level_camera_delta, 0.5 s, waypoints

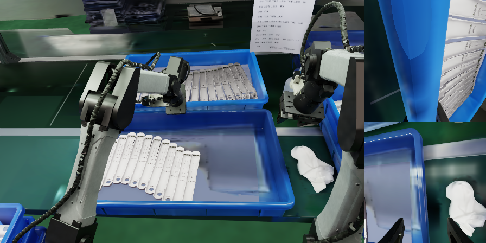R 265 548 607, -15 93 34, 97 20 -11, 56. L -48 643 825, 8 78 62, 2 -62 78, 23. Camera 701, -4 66 75, 100 6 0

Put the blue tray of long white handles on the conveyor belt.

R500500500500500500499 L501488503504500499514
